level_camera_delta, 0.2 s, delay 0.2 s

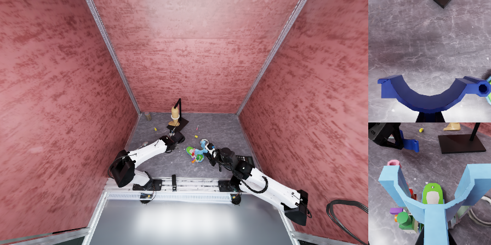R 160 696 303, -63 51 58, 66 -2 75, 14. L -81 753 390, -4 88 47, 100 1 7, 8. Camera 873, 1 77 64, 100 -1 0

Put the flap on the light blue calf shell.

R497500498500498500486 L535461463502530495492
